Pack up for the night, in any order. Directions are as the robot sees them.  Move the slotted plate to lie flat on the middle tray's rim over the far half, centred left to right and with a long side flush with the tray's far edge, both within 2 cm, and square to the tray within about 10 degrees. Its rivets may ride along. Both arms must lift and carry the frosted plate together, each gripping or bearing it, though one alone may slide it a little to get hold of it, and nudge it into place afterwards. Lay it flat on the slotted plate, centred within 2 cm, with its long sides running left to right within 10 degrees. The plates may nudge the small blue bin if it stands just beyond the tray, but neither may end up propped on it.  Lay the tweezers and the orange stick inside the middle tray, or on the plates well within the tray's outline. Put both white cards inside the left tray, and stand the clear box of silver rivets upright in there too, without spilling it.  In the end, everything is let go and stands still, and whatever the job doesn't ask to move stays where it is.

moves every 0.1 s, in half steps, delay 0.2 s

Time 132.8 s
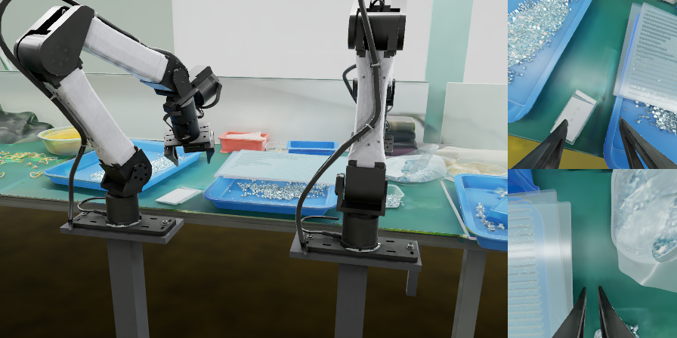C518 R571597543509592539597501474014 L463588526505587549600495498071

R477492517 L489526479480562513505
R484490513 L497522477482548510500
R484492509 L500526474483544507500
R481492506 L499530472485540504500
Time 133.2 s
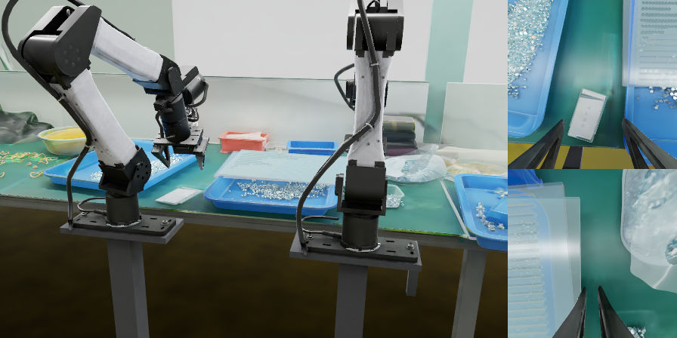C518 R570598544512592537596498474014 L459589525509590542597501478077

R479492507 L496532471485536504500
R478492505 L496536469485534504500
R478492505 L494538470484528503506
R478492505 L491540473484524503506
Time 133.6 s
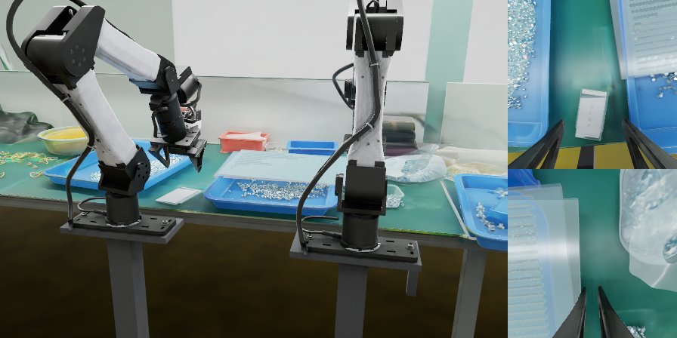C518 R570598544513592537596497472014 L458590525513591539593502464077

R478492505 L492542475484522503500
R478492505 L493540475484518503500
R478494505 L498534475487514501500
R480494504503496503500 L502530475488510498500
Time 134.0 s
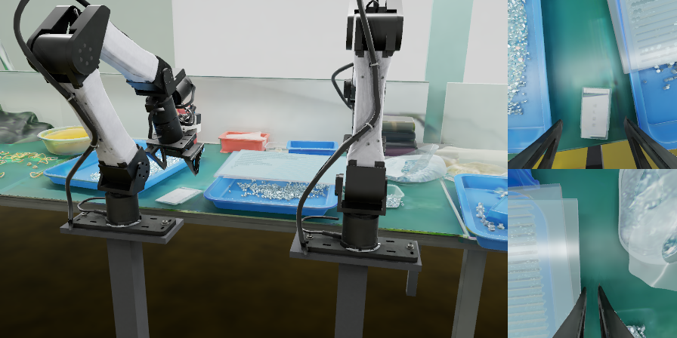C518 R570598544515592537596496472013 L456592525514592536590503457082

R482494503503496503500 L503528477488508498500
R492494501 L503526477488506498500
R496494500 L503526477488504498500
R497496499 L503522481491504499500
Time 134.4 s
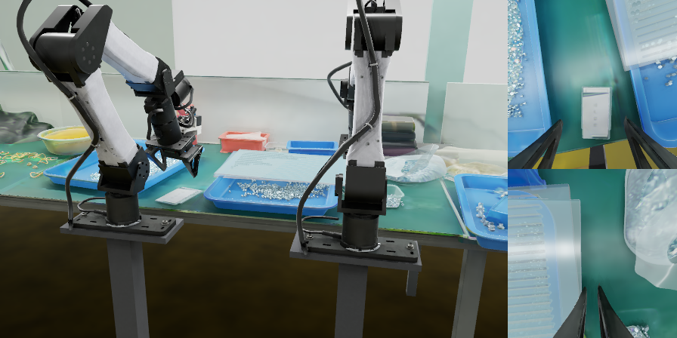C518 R568597545513592537596497473013 L456593524515593534589502454082

L502512488493502499500
L502506495
R503500497
R503500497
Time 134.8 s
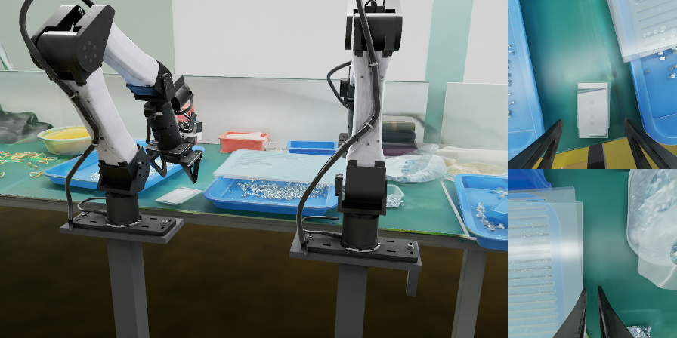C518 R567597545512592538597498474013 L456595522516594530588500452082

R503500497
R503500497
hold
hold
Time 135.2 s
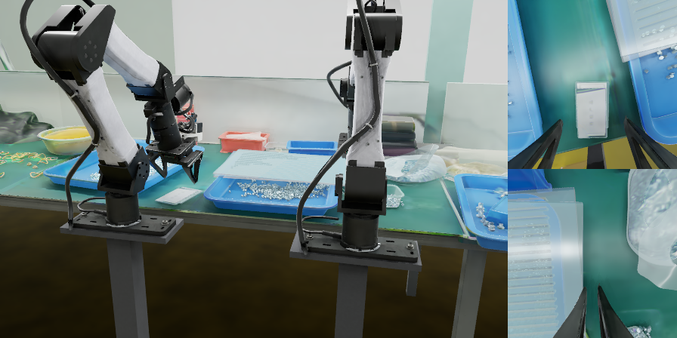C518 R567597545512591539597498474013 L456595522517594530588500452082

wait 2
L497510493
L494520487
L493530490503496501500
L497530497
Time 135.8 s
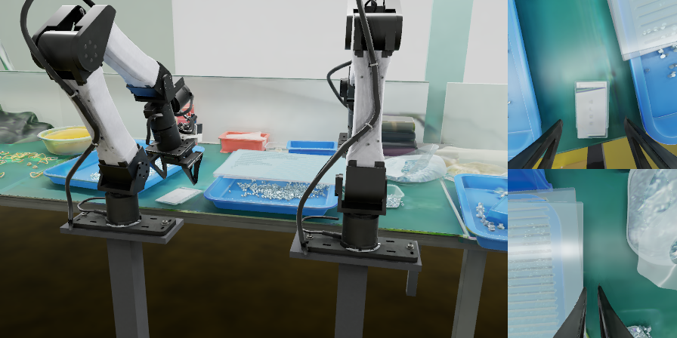C518 R567597545512591539597498474013 L456597521516595529588499452082

L498524501
L498522501
L499520503
L499518503
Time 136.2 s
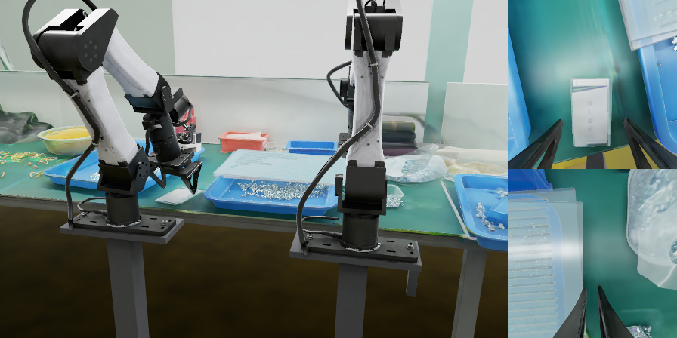C518 R567597545512591539597498474013 L456603521517594530588500452082

L499512503
L501508506
L500508511
L502508514
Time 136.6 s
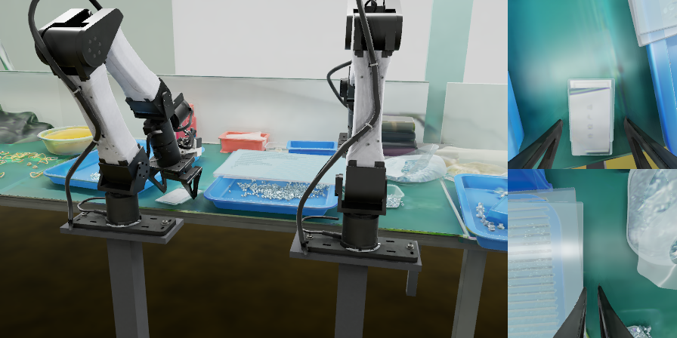C518 R567597545512591539597498474013 L456605521517594530588500452082

L501506513
L499502509
L499502503
hold
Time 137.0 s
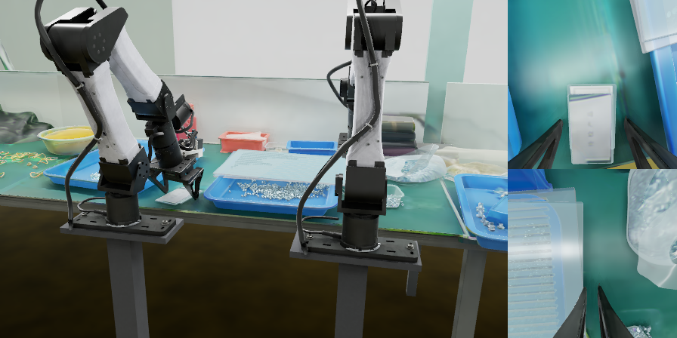C518 R567597545512591539597498474013 L456605523517594531588500452082

L497502503
hold
L499502503498496501495
L499502503498496501495
L498502501498496501494
L497502499498498501494
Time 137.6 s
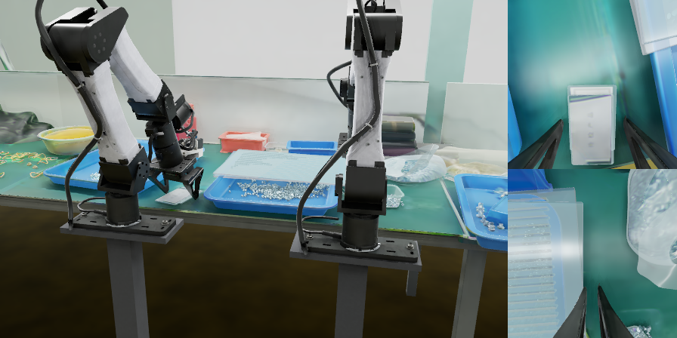C518 R567597545512591539597498474013 L457605523517594531588500453078

L499502498498498501494
L499502498498498501494
L497502499498498501494
L499502498498498501494
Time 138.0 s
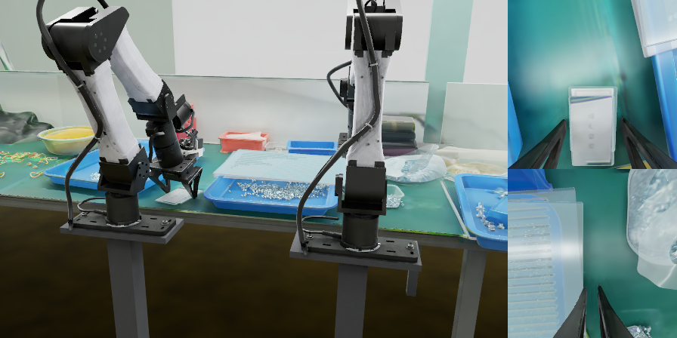C518 R567597545512591539597498474013 L457605523517594531588500453070

L498502496498498501494
L498502496498500501494
L498502496498500501494
L498502496498500501495
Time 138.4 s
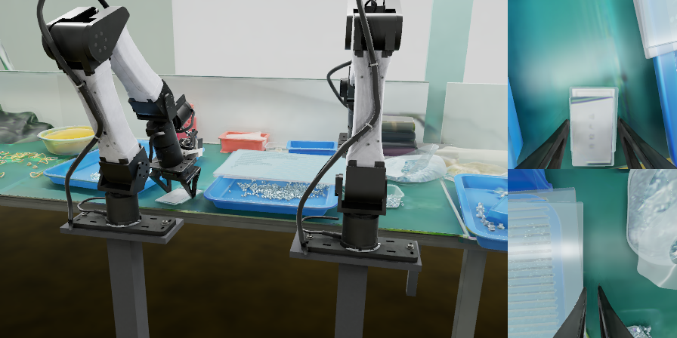C518 R567597545512591539597498474013 L456605523516594531589500454063

L498502496500500500495
L502490504498500501507
L505480511
L504454520
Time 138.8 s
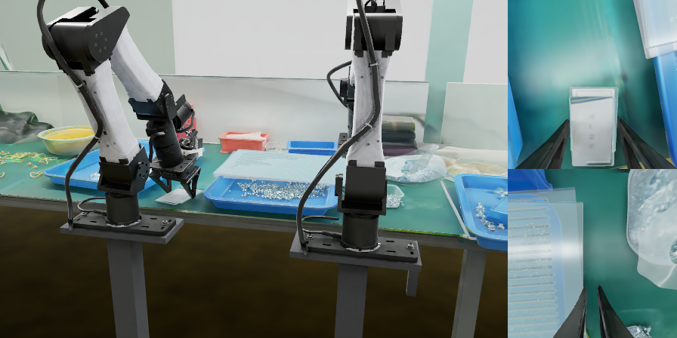C518 R567597545512591539597498474013 L456605523516594531589500454063

L504432524
L506412534512500497500
L507398543517500495500
L503408533517502495500
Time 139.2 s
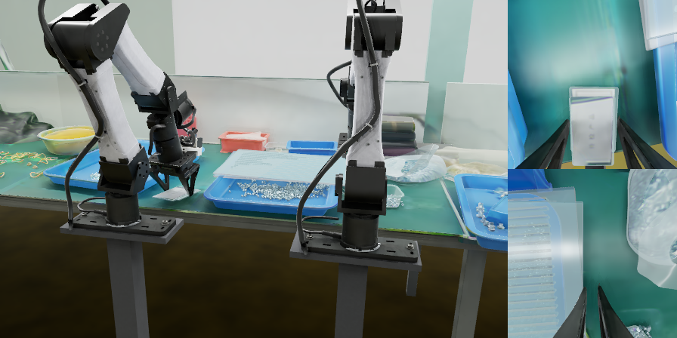C518 R567597544512591539597498474013 L456599522513596524589499455063

L499422524515502496500
L502444519514504496500
L504458520514504496500
L507466521514504496500
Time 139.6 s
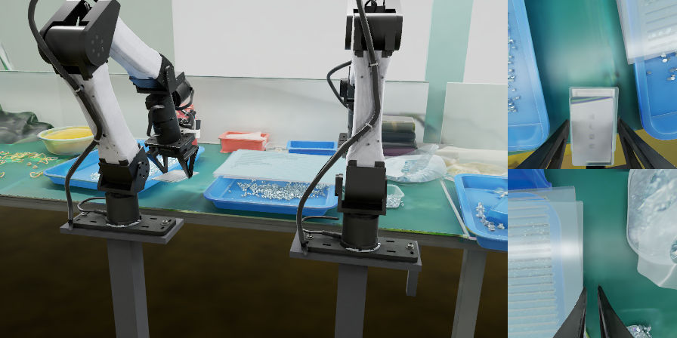C518 R567597544512591539597498474013 L455592523513596526590499456063

L506468519514504496500
L506468519512504497500
L506468519512504497500
L504474515510504498500
L501484508506502498500
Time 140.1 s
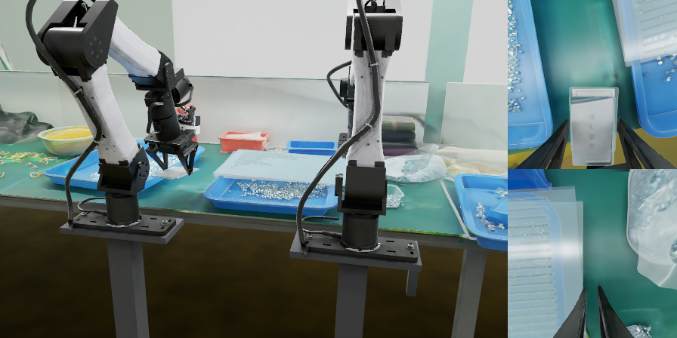C518 R567597544512591539597498474013 L455590525514595528590500455063

L502494504
hold
hold
hold
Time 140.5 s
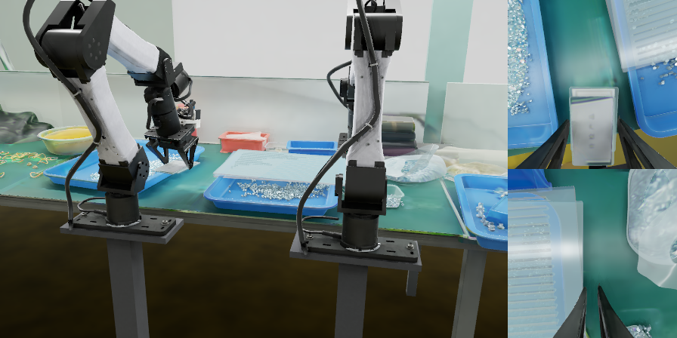C518 R567597544512591539597498474013 L455588526515594531589501455063

R502488506 L497488514
R505474511 L492478527
R511460500501498502500 L483478553
R518442497507498501500 L478486566498500501500
R521432493512498502500 L476492571
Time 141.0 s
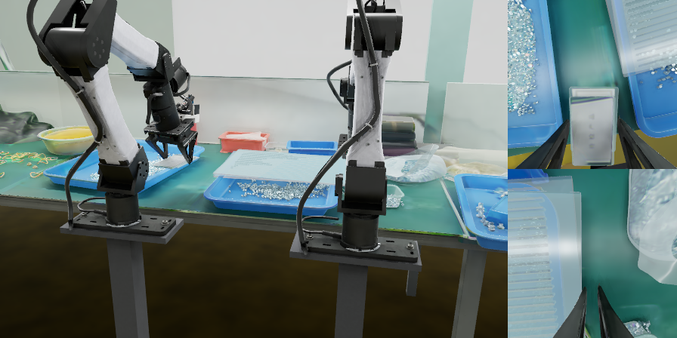C518 R567597542512593534597497474013 L454584531515593532590500456063

R523442499512498502500 L483496553
R518460477512496503520 L485498556500502500500
R515474454513492505520 L483500566
R515480433514488507510 L478502581
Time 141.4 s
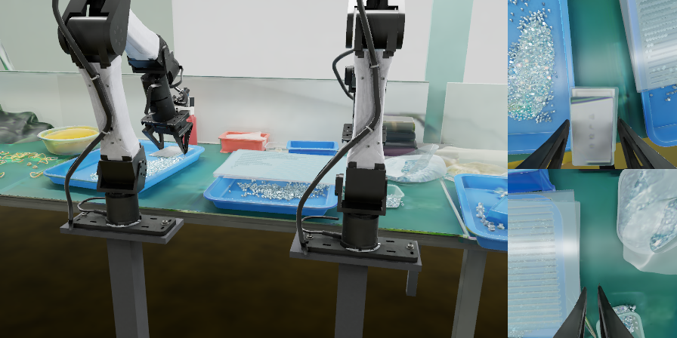C518 R569589539510592539597499476024 L450582541514594531590500457063

R510484452512488508500 L484504564
R507492449514486507518 L484506564502500499500
R505498439516484506518 L480508570
R507500425519484505508 L474510583
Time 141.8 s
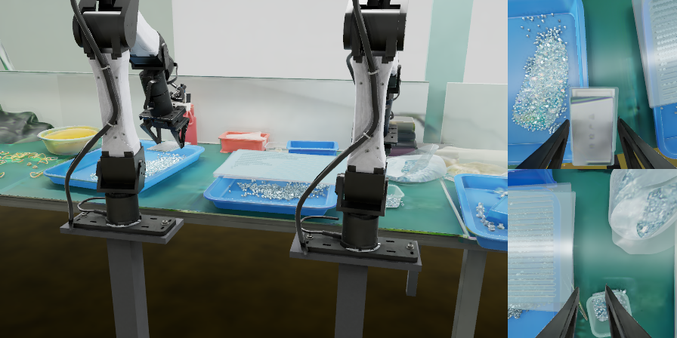C518 R571586529506589545598504480042 L446582552514594531591501458063

R505496450519484503500 L481512562
R502500449520482500518 L483514562501500497500
R503506442522482499518 L482518569
R503508427525482498509 L476522582499498498500
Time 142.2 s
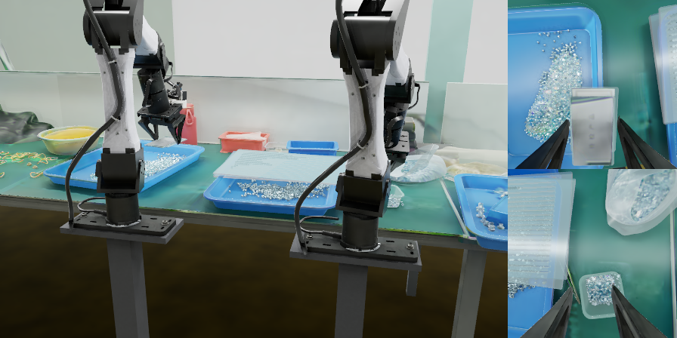C518 R573587517503585553599506485060 L442582564513594532591501459063

R500500450523482497500 L483522562
R497504458524480494517 L484530559
R498512455525482492517 L483536562499498498500
R500518444526482489508 L478546570
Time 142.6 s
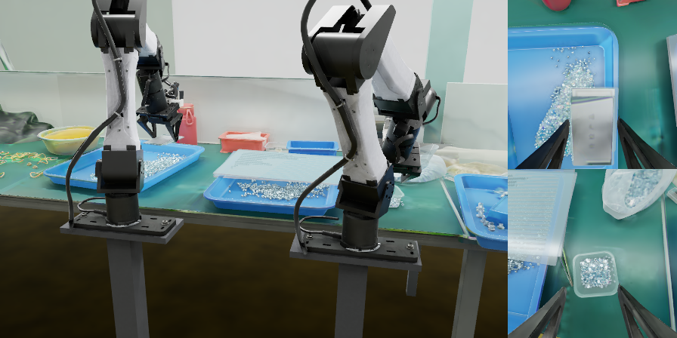C518 R574588506502578562599505490077 L439584576513594533592501460063

R498510464522482491500 L483540551
R494512485520482491507 L487554540
R489520496517484493507 L491568539
R490518498512488497500 L494564527
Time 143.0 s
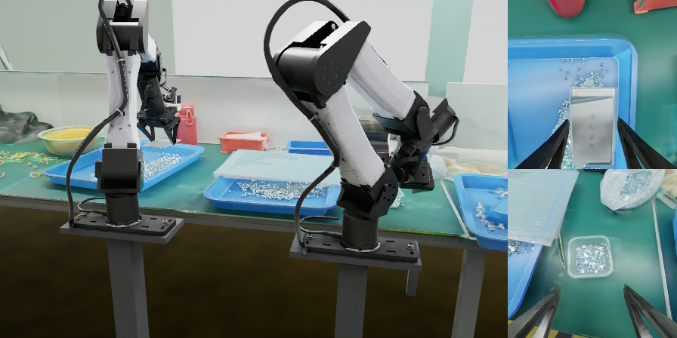C518 R576593498504571571600500495090 L435590586513593533592501461063

R493508499507492501500 L498564505
R499500503505496502500 L501556497
L501552493
L502562480490498498500
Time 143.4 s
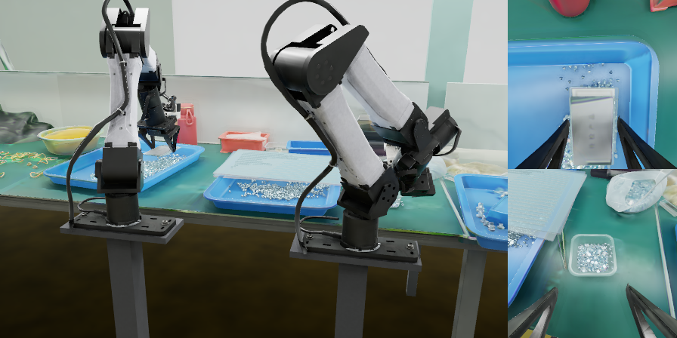C518 R575594498503568573600497499092 L435595591513592537592503461063

L501558478488498498500
L502550480488498498500
L503544481490498498514
L501540482490498498512
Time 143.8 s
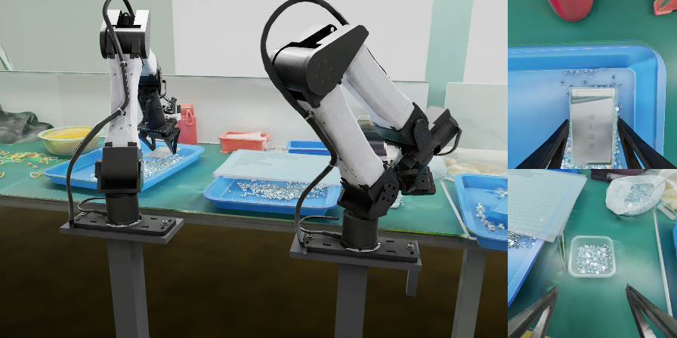C518 R575593498503567574600497499092 L435598591513592536592502461063

L501540482490498498507
L500540480490498498500
L503540481490498498500
L501534482491498499500
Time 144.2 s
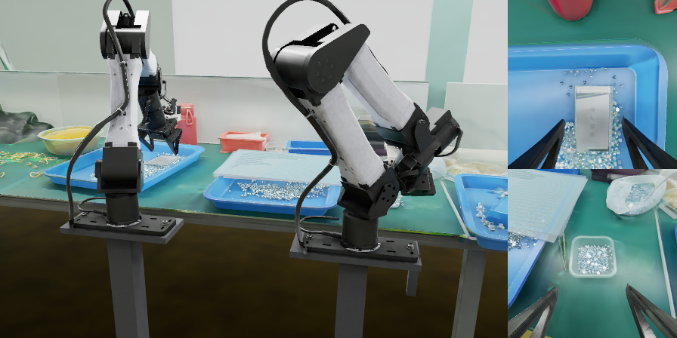C518 R575594498502567574600498499092 L435599591513593535592502461075

L501504493
L501474506
L502442510
L502412521506498499500
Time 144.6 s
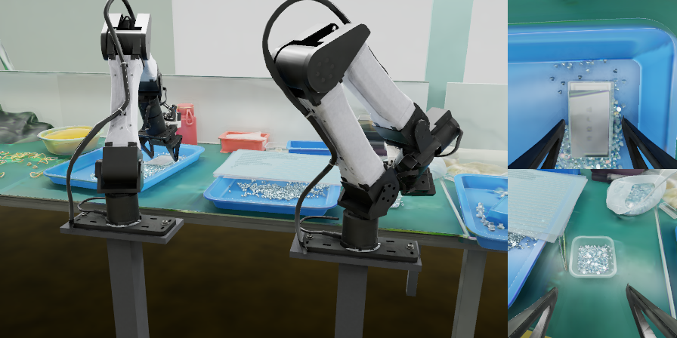C518 R575594498502567574600498499092 L435603587513594530592499461075

L486408502513496499500
L470408480515492500500
L464414472515490500500
L455426461515490500495
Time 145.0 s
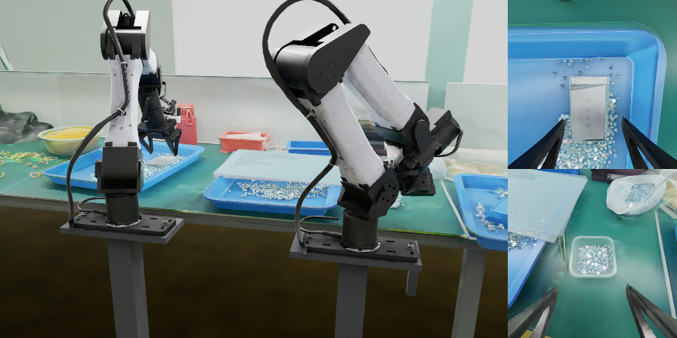C518 R575594498502567574600498499092 L433595587513594530593499463075

L451444451513490499495
L443450444511488500500
L456452464513494501500
L458448468516496502495
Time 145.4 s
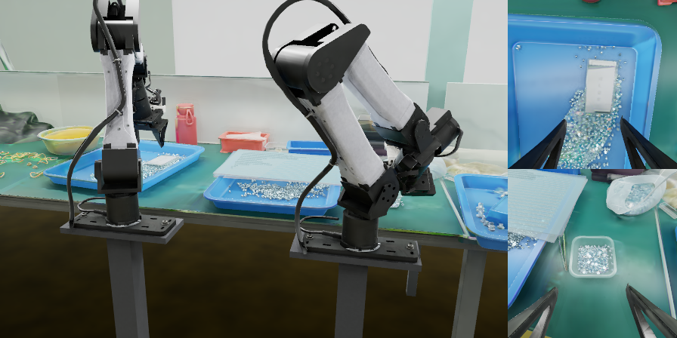C518 R575594498502567574600498499092 L423588577511593534596499472071

L456450462516496502495
L445450452513492501500
L457452466514496503500
L459454465514496503500
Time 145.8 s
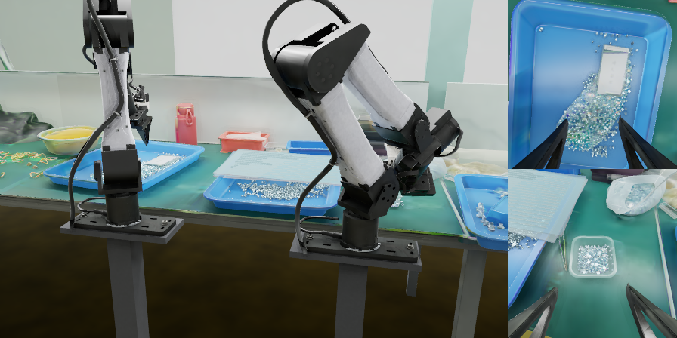C518 R575594498502567574600498499092 L415585571509592538597499478067

L458456457513496501500
L446452449514494503500
L460454463512496503500
L463456459512498503495
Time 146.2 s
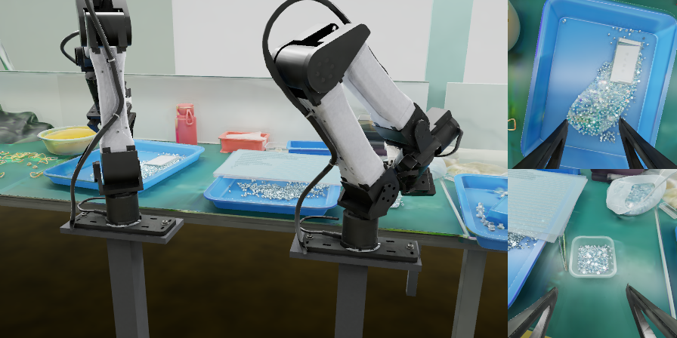C518 R575594498502567574600498499092 L405580564506590544599500485067

L460460452512498502495
L449458441512494502495
L465460458510498502500
L467460460510500502494
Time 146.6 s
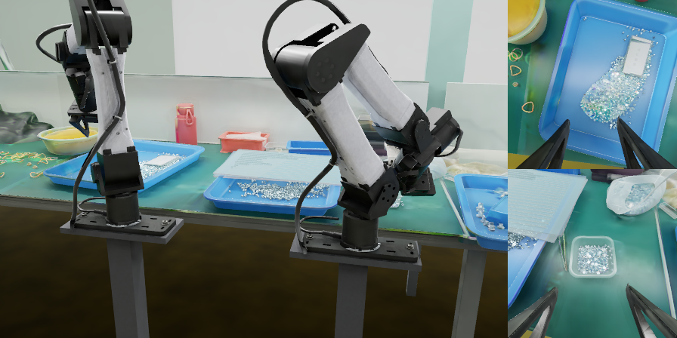C518 R575594498502567574600498499092 L396577556503588547600501492060

L463462455512498502495
L449456448512494503500
L467458460512498503500
L468460461511500504500
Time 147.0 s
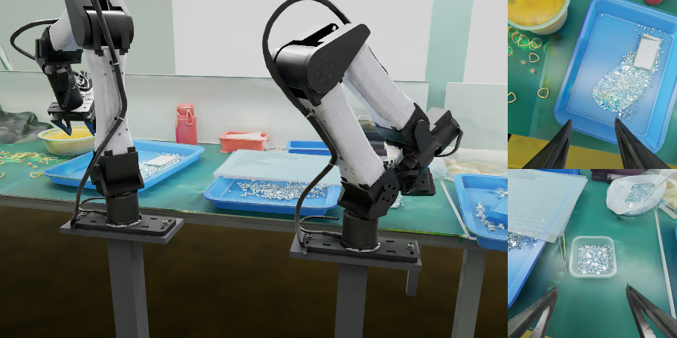C518 R575594498502567574600498499092 L388574549501587550600500498056

L466458462512500503500
L459454461512498503500
L463450470514500507500
L475448487513502510500
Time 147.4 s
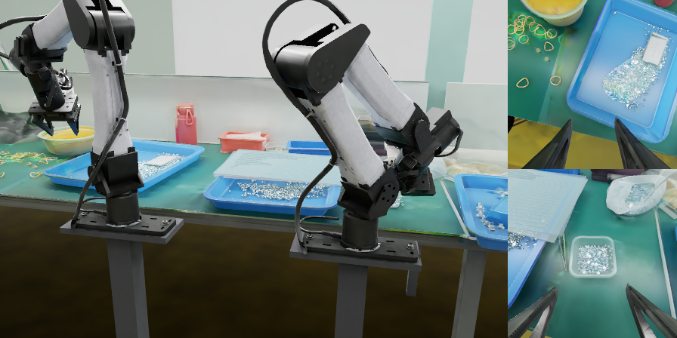C518 R575594498502567574600498499092 L381573540501586551600497504056

L477446492513504510495
L480446493513502510495
L477448492511502511500
L481452495511502511500
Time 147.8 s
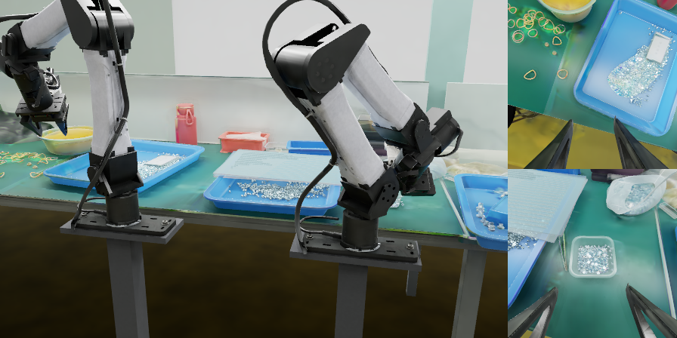C518 R575594498502567574600498499092 L377571537500585553600496506051

L483452496511502511500
L484454498510502509500
L484454498508502509500
L484456498508502509500
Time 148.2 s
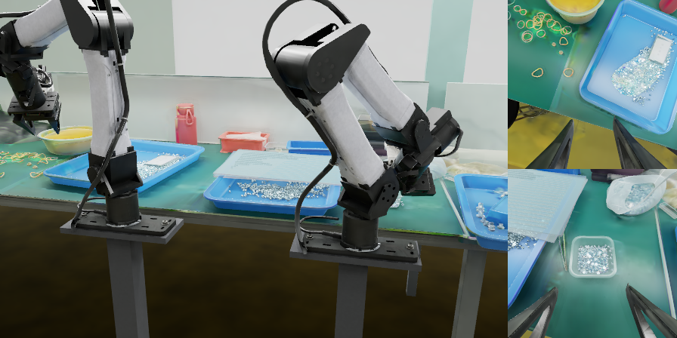C518 R575594498502567574600498499092 L375570535499584554600496507051

L487460501508504509500
L493464503508504508500
L496464506506504508500
L496466506506504508500
